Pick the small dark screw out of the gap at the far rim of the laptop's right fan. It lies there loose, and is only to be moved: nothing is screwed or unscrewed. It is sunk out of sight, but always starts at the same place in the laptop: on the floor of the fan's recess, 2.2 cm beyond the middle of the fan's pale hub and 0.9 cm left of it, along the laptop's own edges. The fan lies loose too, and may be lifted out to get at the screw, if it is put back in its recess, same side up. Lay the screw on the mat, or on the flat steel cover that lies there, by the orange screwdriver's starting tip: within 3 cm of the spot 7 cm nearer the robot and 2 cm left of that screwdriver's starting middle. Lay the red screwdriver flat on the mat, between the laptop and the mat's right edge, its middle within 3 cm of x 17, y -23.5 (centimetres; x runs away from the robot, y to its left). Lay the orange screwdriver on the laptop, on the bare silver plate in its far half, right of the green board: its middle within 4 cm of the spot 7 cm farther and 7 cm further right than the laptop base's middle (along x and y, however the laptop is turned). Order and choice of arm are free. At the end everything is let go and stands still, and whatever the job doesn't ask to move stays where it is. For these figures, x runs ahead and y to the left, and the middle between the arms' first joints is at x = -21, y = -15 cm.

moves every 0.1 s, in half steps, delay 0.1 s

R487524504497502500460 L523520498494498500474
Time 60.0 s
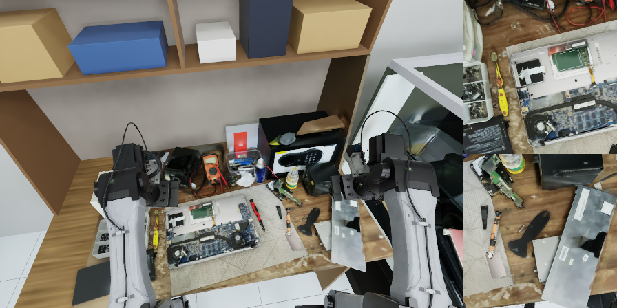C547 R580642343498589545600500506093 L442641343498588547600501502092

R473548509494506500460 L544542497490496498474
R474546507494506500465 L543538496490494498488
R473546503496510501483 L543536493493488498500
R470548506497512500492 L547536495494486500500
R463560507494512500500 L558548492490484498500
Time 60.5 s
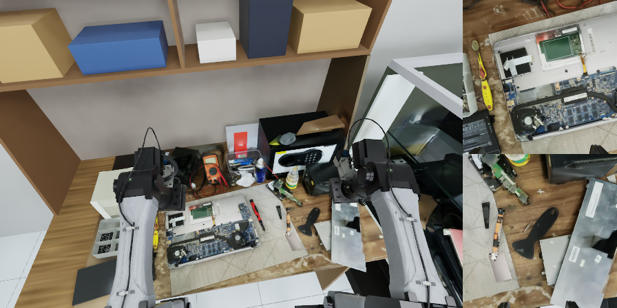C547 R574653346497591540600501504037 L452651343499592538600500501067

R476540503497510500500 L536530494494484500500
R479540503497512500500 L534530496494484500500
R474546507497512500500 L543538499493484498500
R464562509494512500500 L557552497487486498500
R476544503494510500500 L538538497492486500500
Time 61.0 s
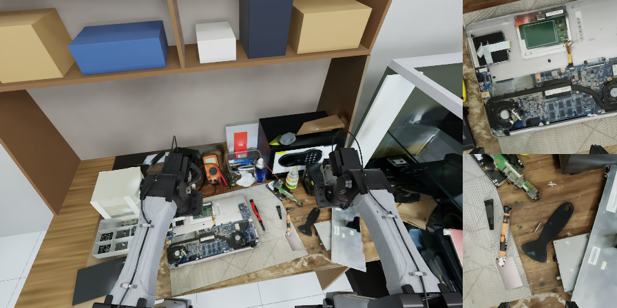C547 R567664348498593537600502500037 L463660341499595531600500505067

R476548506493512498500 L538540500492484500500
R473554512493512498500 L547544500490484498500
R464570511492512500500 L559558500487486498500
R479554506492510500500 L540544499489486500500
R477552505493510498500 L540542499489486500500
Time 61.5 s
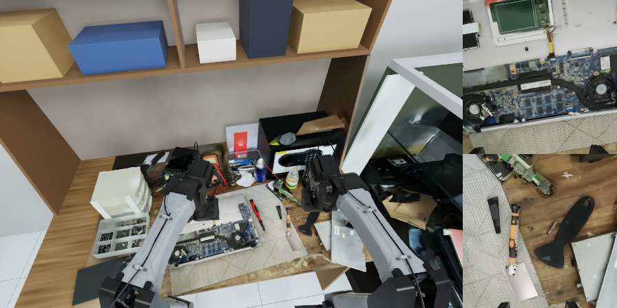C547 R562674349499595532600502495037 L472669341498597523600500509067

R470554512494510500500 L547544500490486498500
R461570511492510500500 L561558498487486498500
R477554505493510498500 L541546495489488500500
R479552503493510498500 L543544496489486500500
R477556508493510498500 L551546496489486497500
